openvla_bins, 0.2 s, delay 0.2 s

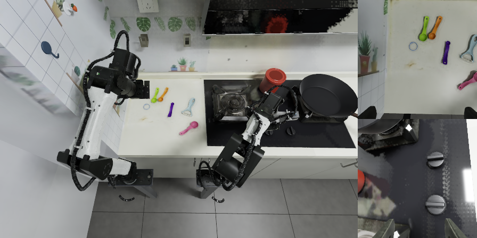R 443 7 843, 69 11 72, 5 98 -19, 55. L -176 -107 730, 4 0 100, 100 -2 -4, 94. Camera 887, -2 -48 -88

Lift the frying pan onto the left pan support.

141 132 124 139 132 132 152 128 128 128 128 128 128 255
